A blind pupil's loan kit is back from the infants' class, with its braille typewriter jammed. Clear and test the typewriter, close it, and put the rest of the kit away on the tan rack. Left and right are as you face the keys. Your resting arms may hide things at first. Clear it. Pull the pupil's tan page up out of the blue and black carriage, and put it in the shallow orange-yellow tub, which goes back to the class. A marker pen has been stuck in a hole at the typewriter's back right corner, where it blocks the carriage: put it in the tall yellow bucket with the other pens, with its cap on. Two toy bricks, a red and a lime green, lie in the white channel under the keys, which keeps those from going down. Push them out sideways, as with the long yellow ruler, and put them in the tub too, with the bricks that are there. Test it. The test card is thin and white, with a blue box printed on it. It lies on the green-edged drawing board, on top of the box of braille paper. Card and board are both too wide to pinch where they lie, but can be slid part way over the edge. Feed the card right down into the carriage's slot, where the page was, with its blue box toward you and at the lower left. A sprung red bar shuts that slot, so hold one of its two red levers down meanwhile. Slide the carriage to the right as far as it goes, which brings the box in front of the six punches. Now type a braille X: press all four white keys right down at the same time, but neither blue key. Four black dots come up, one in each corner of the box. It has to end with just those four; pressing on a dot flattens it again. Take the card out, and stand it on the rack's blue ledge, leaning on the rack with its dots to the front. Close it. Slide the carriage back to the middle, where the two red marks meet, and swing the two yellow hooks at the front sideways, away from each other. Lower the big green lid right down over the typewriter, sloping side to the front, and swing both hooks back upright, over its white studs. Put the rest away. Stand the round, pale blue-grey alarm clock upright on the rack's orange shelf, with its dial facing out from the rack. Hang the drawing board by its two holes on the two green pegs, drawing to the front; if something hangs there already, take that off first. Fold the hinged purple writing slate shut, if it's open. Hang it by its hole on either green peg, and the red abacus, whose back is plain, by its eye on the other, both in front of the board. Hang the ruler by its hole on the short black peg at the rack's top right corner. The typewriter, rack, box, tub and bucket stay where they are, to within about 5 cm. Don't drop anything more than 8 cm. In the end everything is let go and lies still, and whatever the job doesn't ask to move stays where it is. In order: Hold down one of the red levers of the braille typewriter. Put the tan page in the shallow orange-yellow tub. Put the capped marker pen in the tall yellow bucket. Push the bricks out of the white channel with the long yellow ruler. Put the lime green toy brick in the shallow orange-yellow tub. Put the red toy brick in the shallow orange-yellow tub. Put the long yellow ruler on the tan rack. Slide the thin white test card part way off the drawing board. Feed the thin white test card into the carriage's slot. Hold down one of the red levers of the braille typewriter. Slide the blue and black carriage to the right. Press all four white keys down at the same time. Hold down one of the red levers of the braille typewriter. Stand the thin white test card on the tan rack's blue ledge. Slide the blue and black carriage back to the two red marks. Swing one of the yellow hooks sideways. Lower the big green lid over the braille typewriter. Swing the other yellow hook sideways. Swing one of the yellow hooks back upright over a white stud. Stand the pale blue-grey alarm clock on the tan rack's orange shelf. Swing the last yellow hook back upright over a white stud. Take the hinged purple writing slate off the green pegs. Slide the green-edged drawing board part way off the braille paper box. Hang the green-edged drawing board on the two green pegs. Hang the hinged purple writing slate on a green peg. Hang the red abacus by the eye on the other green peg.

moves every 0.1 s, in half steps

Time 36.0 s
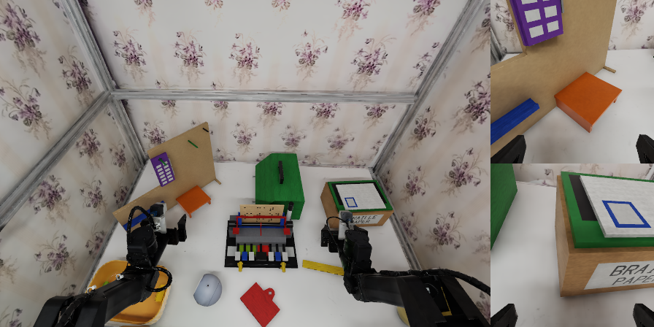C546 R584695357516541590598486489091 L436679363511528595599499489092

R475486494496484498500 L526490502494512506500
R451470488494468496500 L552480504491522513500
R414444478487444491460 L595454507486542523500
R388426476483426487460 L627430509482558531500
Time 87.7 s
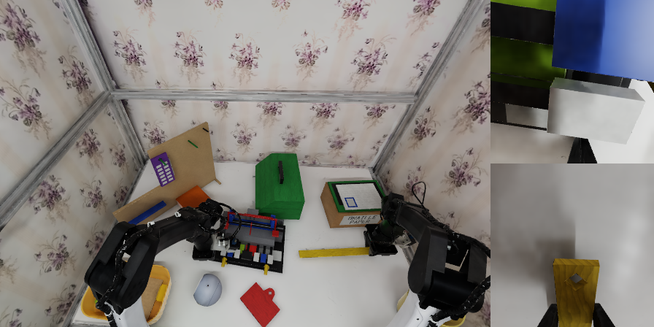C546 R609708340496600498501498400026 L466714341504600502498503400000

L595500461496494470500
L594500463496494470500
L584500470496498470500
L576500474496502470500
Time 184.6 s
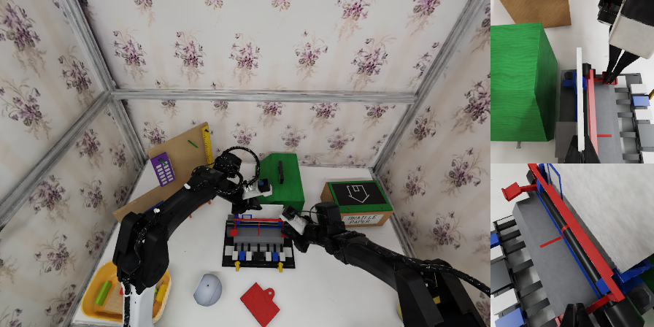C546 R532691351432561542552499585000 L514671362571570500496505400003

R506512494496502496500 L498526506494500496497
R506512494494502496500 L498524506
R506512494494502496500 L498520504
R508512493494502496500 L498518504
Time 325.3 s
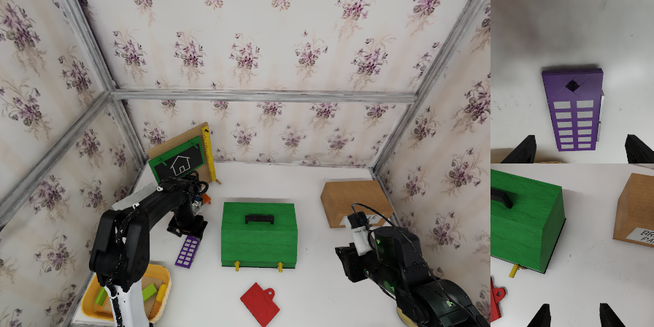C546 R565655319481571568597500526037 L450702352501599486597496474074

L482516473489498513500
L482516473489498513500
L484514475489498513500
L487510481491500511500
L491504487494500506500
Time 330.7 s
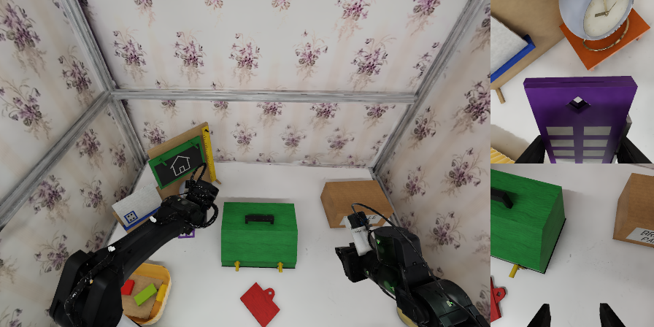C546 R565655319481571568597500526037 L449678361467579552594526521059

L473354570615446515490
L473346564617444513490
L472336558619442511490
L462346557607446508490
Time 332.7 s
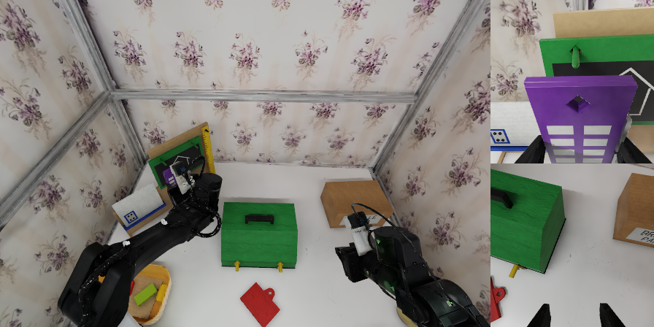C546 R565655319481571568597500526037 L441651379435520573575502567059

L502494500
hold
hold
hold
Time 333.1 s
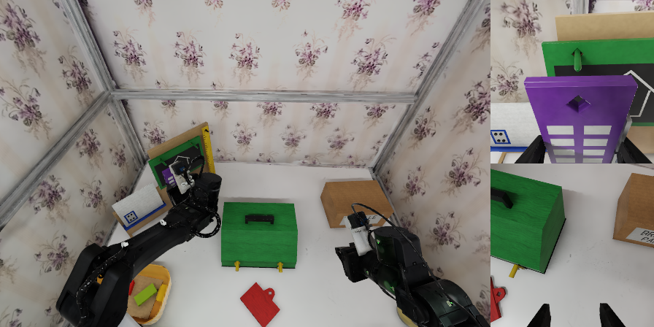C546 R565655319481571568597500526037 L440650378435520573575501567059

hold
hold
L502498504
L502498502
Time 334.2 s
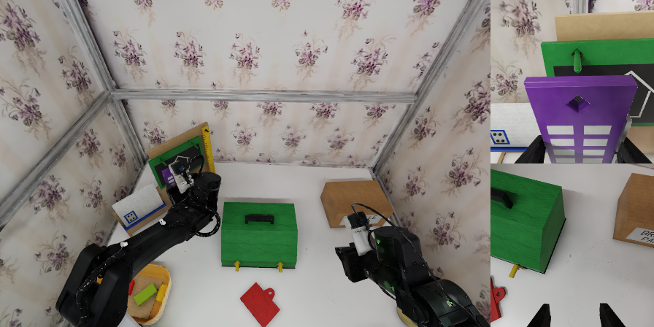C546 R565655319481571568597500526037 L440650379435521573575501566059

L491502515502500502490
L491502517
L493504519
L493510519
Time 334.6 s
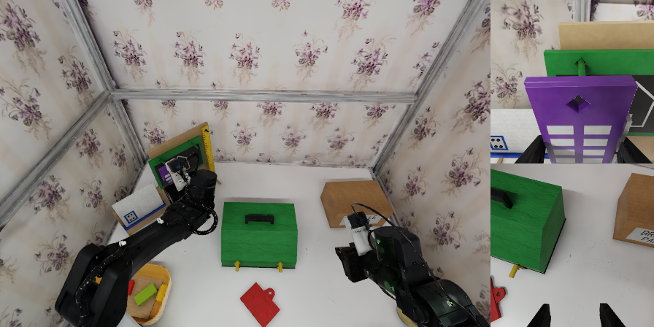C546 R565655319481571568597500526037 L438649380434519573574499567059

L494514521
L494518521
L494518523
L495518520
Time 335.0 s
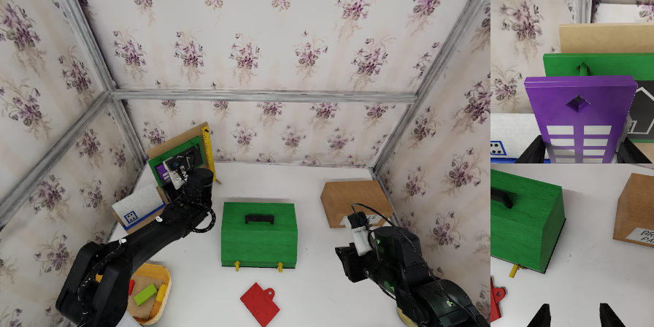C546 R565655319481571568597500526037 L436649382434519573574499567059

L497516520
L501514516
L503512514
L505512512
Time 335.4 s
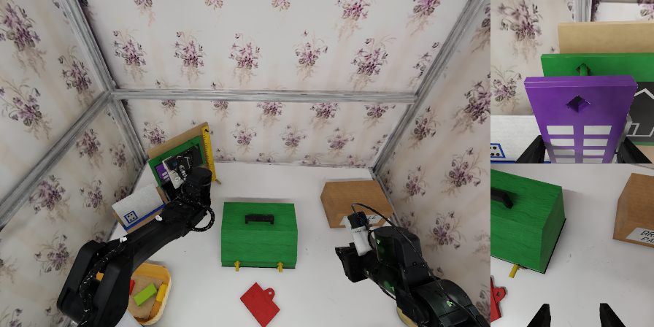C546 R565655319481571568597500526037 L435650383434520573574500567059

L505512512
L505512512
L505512512
L505512510
L503510508
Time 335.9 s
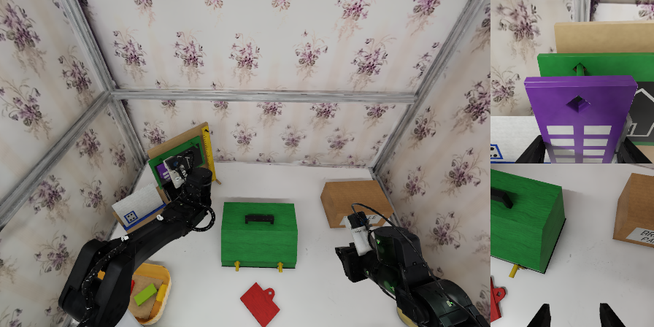C546 R565655319481571568597500526037 L435650384434519573574499567059

L502510506
hold
hold
hold
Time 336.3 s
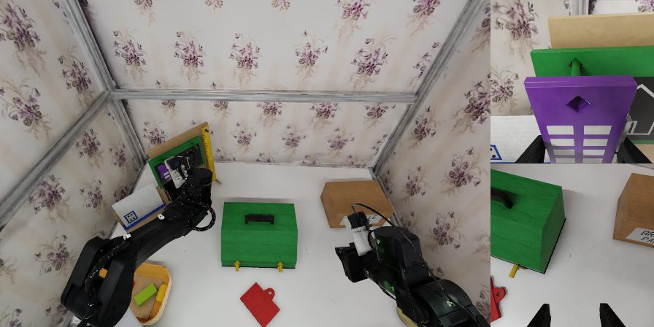C546 R565655319481571568597500526037 L435651385435520573575501566059

L496498502
L494500506
L491500511
L489500513
L489500513
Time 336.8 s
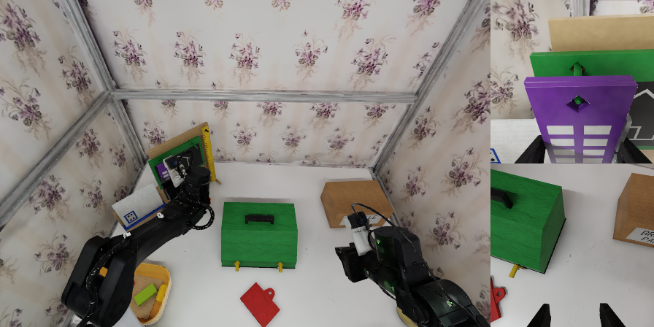C546 R565655319481571568597500526037 L434651386434519573575501567059

L491500513
L491500513
L491500513
L489500513
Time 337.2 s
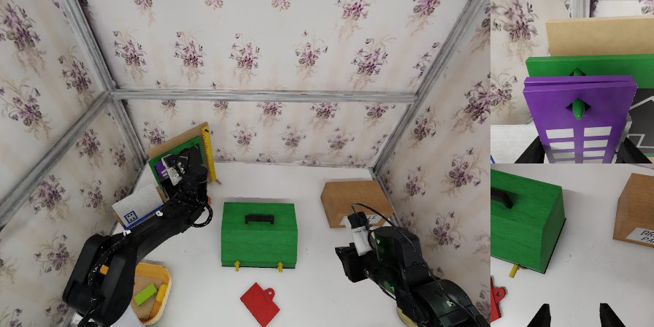C546 R565655319481571568597500526037 L432651388435519573575501567059

L489500513
L489500513
L489500513
L489498513
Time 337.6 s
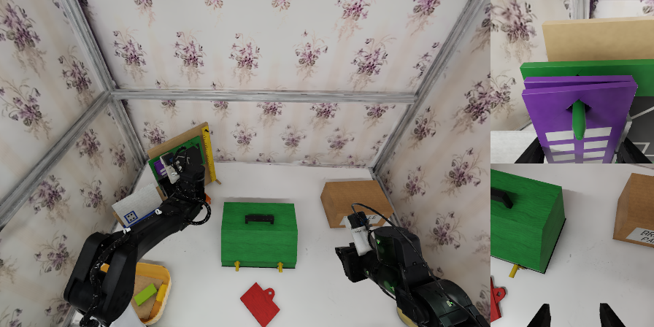C546 R565655319481571568597500526037 L431652389435520573575501566059

L489498513
L491498513
L491498511
L494498506
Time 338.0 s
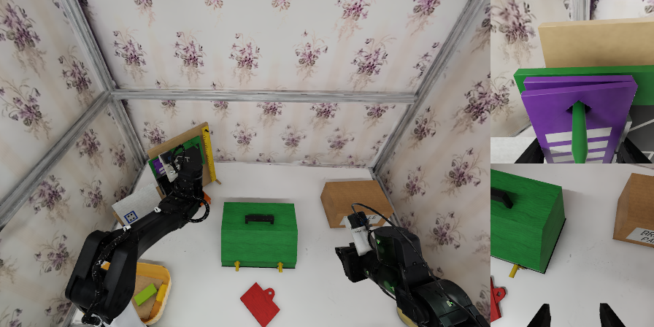C546 R565655319481571568597500526037 L429652391435520573575502566059

L496498504
hold
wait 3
L500500502
L500504502
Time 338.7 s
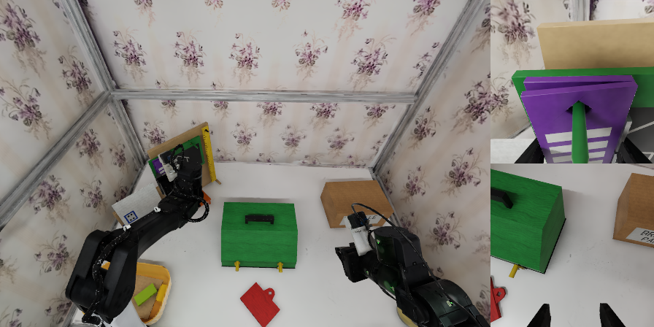C546 R565655319481571568597500526037 L429652392435520573575501566059

L502504500
L502502498
L506504494
L509504489
L509504489
L509504491
L505504490
L505504490
L503504490
L503504490
L503504490
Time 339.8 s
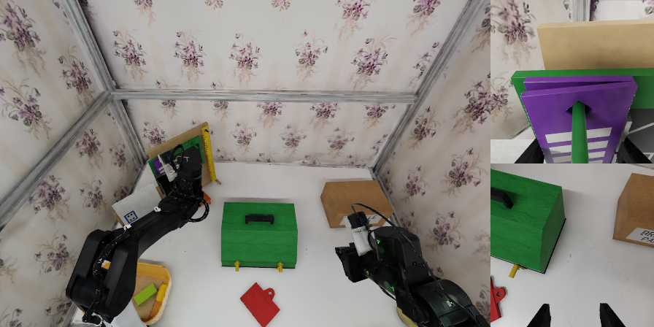C546 R565655319481571568597500526037 L429652392435519573575501566059

L503504490
L503504492
L502504494
L500504494
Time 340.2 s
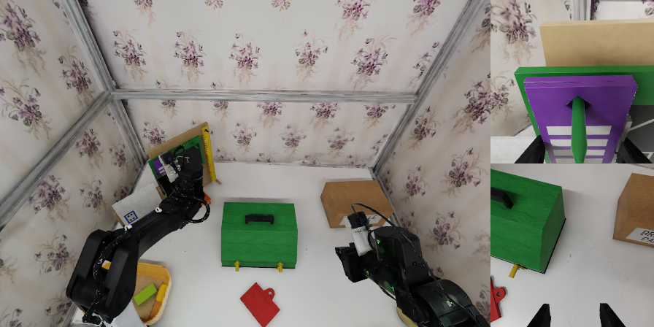C546 R565655319481571568597500526037 L429652391434519573574500567059

L498504496
L498504496
L496504498
L496504498
L496504498
L498504498
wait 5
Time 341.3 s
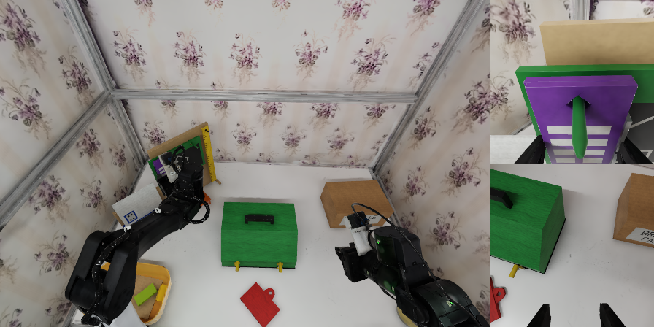C546 R565655319481571568597500526037 L430652391435519573575500566059

hold
hold
L500502500500500502519
L500504500500500502519
L517498481500500500518
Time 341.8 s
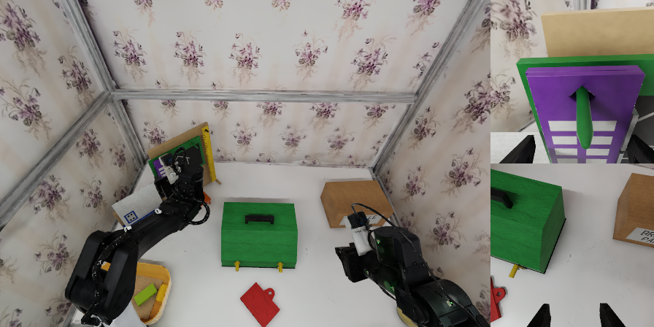C546 R565655319481571568597500526037 L429654390434520573574502567076

L536484465
L558476446498508502514
L571476431492514505513
L571488429473530514507
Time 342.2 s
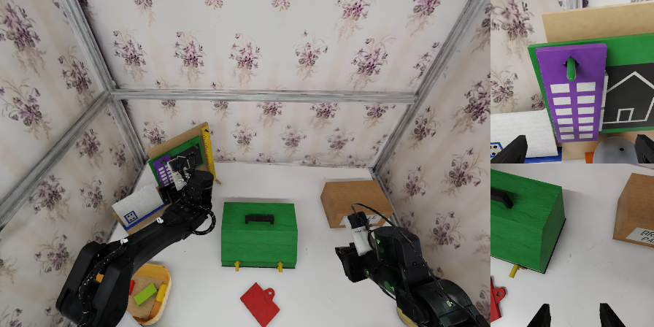C546 R565655319481571568597500526038 L439651381439522576578507562089

L571504429458544523500
L571528431440558535500
L581546432427570542500
L587562429419578548500
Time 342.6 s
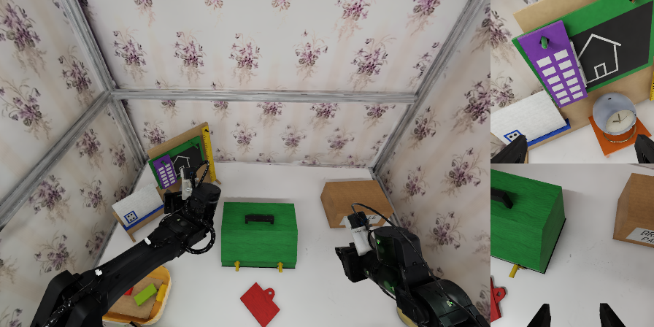C546 R565655319481571568597500526038 L449653369455534582588532535089

L589570425416582550500
L586570419417586550500
L586564415419588548500
L588544419429588539500
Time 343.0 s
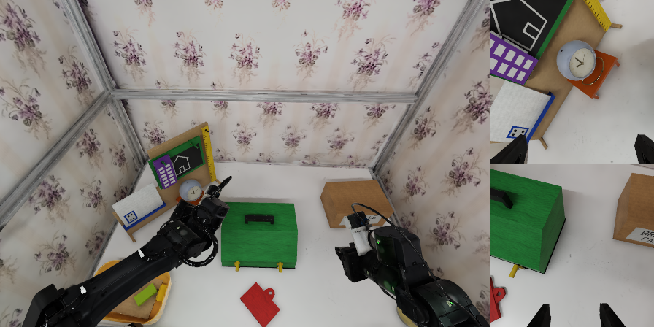C546 R565655319481571568597500526038 L459663357472556578581557488089

L593526425436586533500
L595520427444586528500
L595520427446588524500
L595532425449590522500
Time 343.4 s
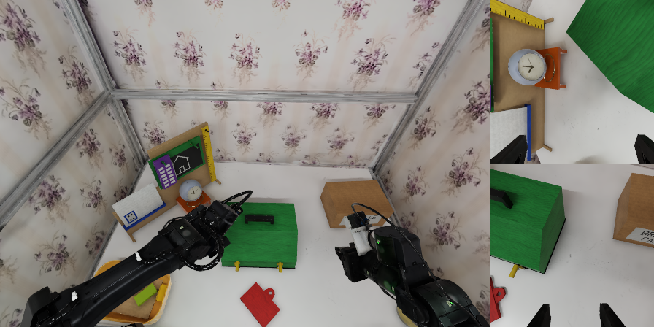C546 R565655319481571568597500526038 L472667344492577564553557438089

L597540425449592520500
L597548423453594518500
L599548422457596513500
L594554421459598509500
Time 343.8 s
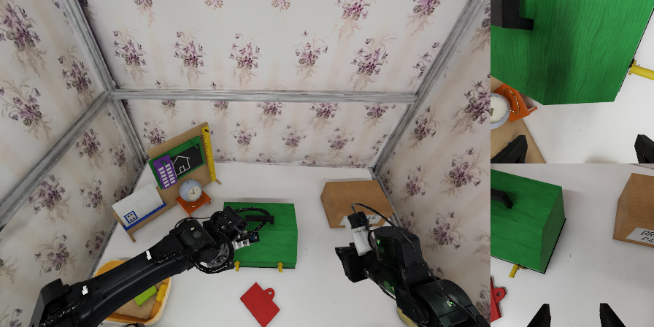C546 R565655319481571568597500526038 L483675331506590544514543411089

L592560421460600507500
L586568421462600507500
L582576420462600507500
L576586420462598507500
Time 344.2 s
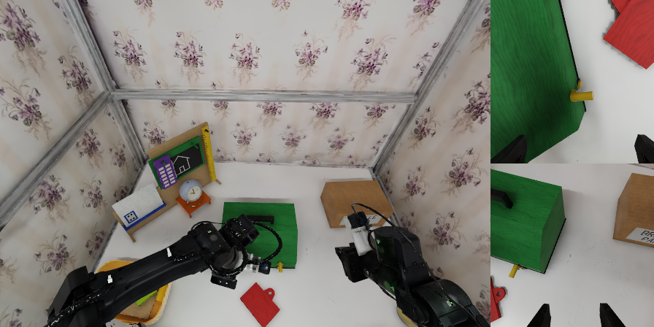C546 R565655319481571568597500526038 L492685320513597522469525408089

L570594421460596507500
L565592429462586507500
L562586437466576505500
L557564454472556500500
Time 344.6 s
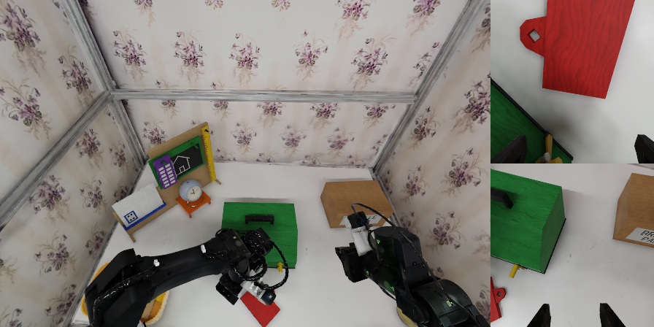C546 R565655319481571568597500526038 L497700310506600499435504424089

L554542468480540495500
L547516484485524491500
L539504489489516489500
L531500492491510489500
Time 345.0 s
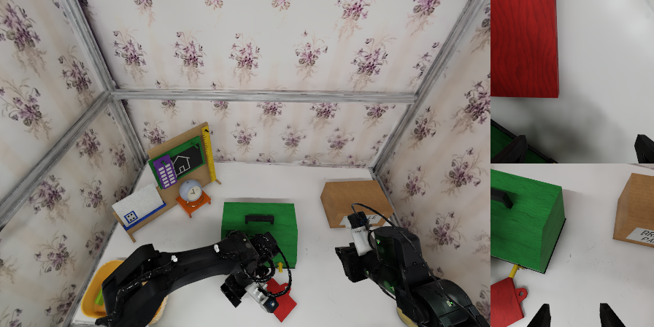C546 R565655319481571568597500526038 L501704308506600495427501432089

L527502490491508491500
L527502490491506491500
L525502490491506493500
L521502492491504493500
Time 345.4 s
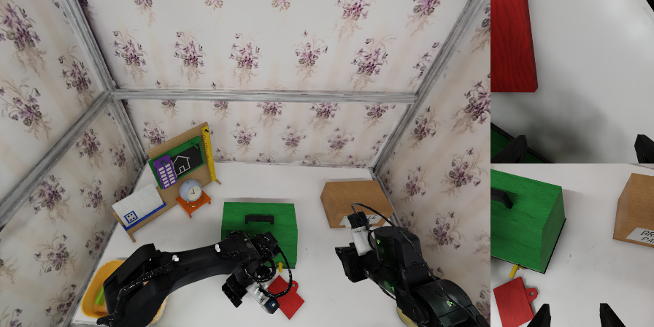C546 R565655319481571568597500526038 L502704307507599493425501433089

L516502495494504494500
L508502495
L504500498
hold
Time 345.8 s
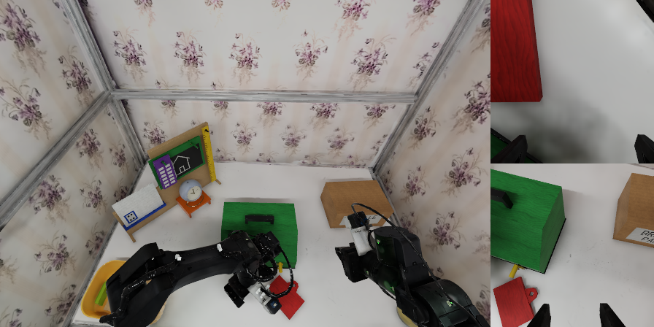C546 R565655319481571568597500526038 L504704307510599490424501434089

hold
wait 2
L519496491
L539494479
L570490465
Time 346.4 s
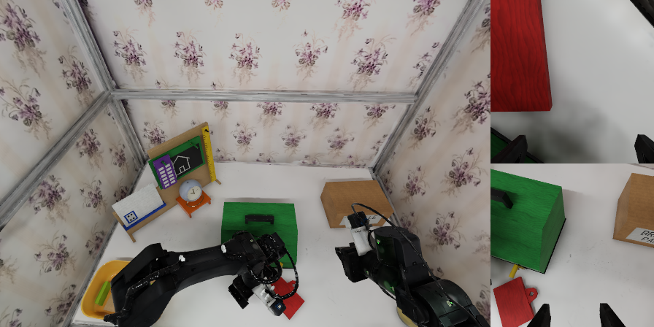C546 R565655319481571568597500526038 L509703305511599491423503436089

L583490456
L588496465498492504500
L586504476498490506500
L575510490499488508500
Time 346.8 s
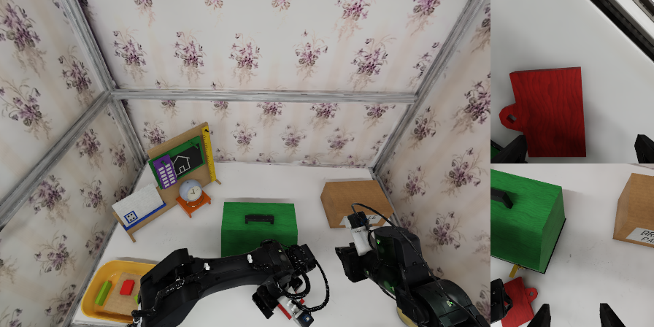C546 R565655319481571568597500526038 L527702299512599490422504438089

L570514495499488508500
L548510498501490508500
L530508498501492508500
L508504499501492508500
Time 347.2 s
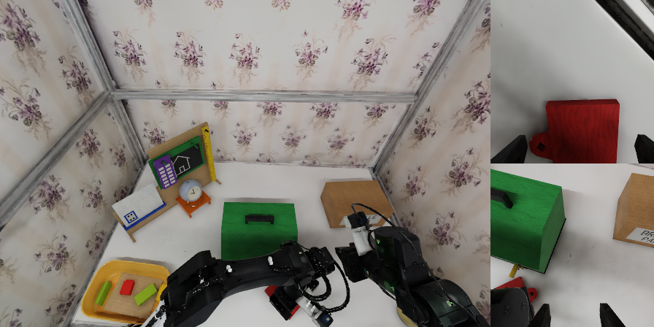C546 R565655319481571568597500526038 L537704299512599490423503437089

L494502502501492508500
L488502503502494506500
L488502503502494506500
L490502505502496506500
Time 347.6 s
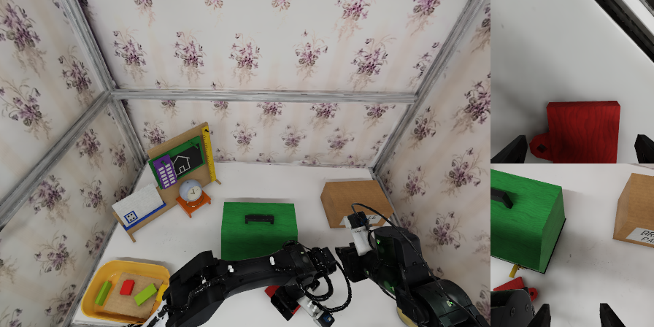C546 R565655319481571568597500526038 L537704299511599489423502436089

L490502505502496506500
L492502505502496504500
L496502504
hold
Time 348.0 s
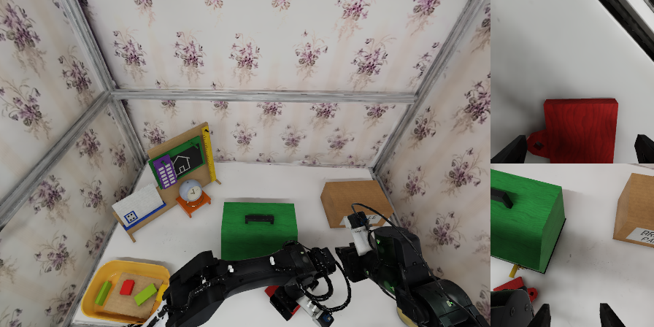C546 R565655319481571568597500526038 L536704299509599490424501435089

hold
hold
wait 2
L500518498
L502534496
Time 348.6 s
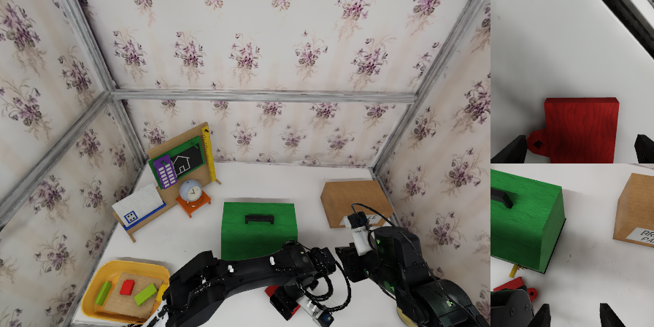C546 R565655319481571568597500526038 L536705299509599491425501434089

L500544494
L502550494
L504544496
L506536498
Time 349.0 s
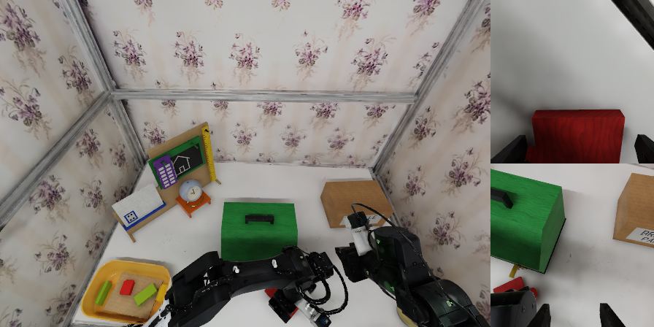C546 R565655319481571568597500526038 L536711299508599490425500434090

L504524498
L502516498
L502512496
L500510496
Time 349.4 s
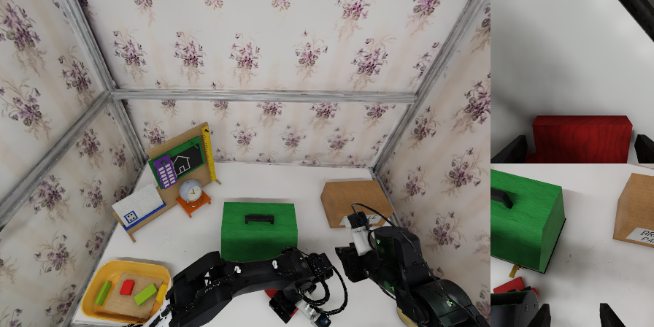C546 R565655319481571568597500526038 L536712299509599491425501434090

L500510496
L498508496
L500506498
L498504498
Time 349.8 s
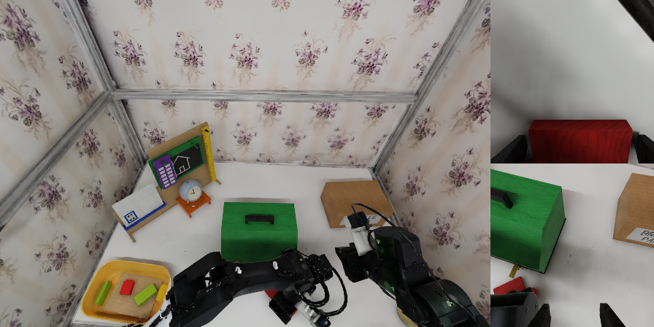C546 R565655319481571568597500526038 L536713298509599490425501434090

hold
hold
hold
hold
L500500500500500500460
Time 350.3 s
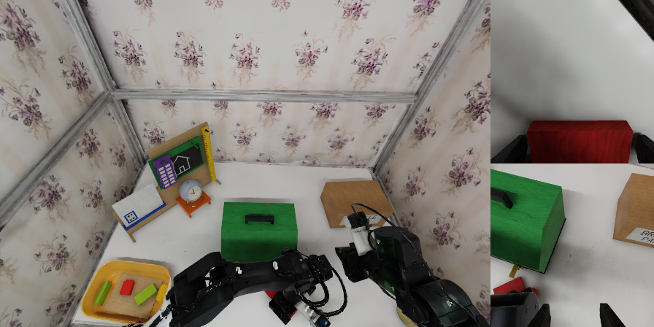C546 R565655319481571568597500526038 L536713298509599491425501434080

L500500500500500500460
L491478481500500502460
L483456461500500502460
L473422462510496499460
